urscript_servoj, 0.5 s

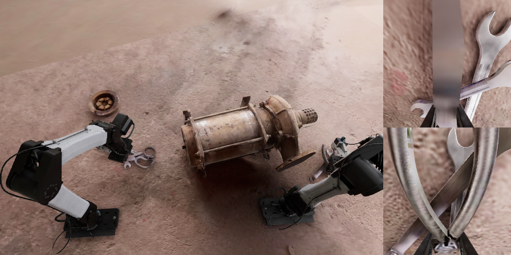R joints -63 94 52 -47 -4 -52, 130 -612 25, 7 1 -100, -19 -98 -3, 33. L joints -24 95 54 -48 0 -96, 249 271 26, 2 0 -100, 95 -32 2, 26. Camera -109 -7 864, 50 -2 -86, -6 -100 -1
servoj([-1.1014, 1.6384, 0.9107, -0.8279, -0.0639, -0.9112]) # right
rq_move(165) # right
servoj([-0.4172, 1.6551, 0.9363, -0.8326, -0.0044, -1.6698]) # left
rq_move(186) # left

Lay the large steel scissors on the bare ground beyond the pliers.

servoj([-1.0908, 1.5514, 1.1286, -1.1331, -0.0416, -0.8940]) # right
rq_move(255) # right
servoj([-0.4146, 1.5909, 1.1115, -1.0980, 0.0028, -1.6586]) # left
rq_move(255) # left
